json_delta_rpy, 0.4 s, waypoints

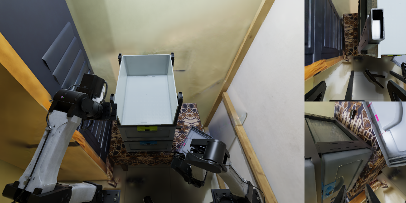R 239 -83 165, 77 18 -61, -54 -31 -78, 31. L 277 267 558, 45 2 -89, 1 -100 -2, 95. Camera -94 55 1103, 62 1 -78, 0 -100 -1

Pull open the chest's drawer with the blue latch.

{"right": {"position": {"x": 12.9, "y": 155.5, "z": -4.8}, "rotation": {"roll": 17.4, "pitch": -24.7, "yaw": -5.8}, "grip": 0.31}, "left": {"position": {"x": 0.0, "y": 0.1, "z": 0.1}}}
